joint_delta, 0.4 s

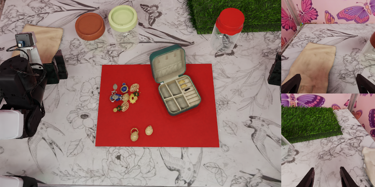R joints 1 77 21 27 13 5, 355 -331 104, 86 -19 -48, -20 -98 3, 45. L joints -2 90 19 48 -9 1, 380 319 91, 92 13 -38, 11 -99 -7, 95. Camera -1 4 720, 39 6 -92, 2 -100 -6

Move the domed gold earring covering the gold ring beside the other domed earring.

R567366608075532598484
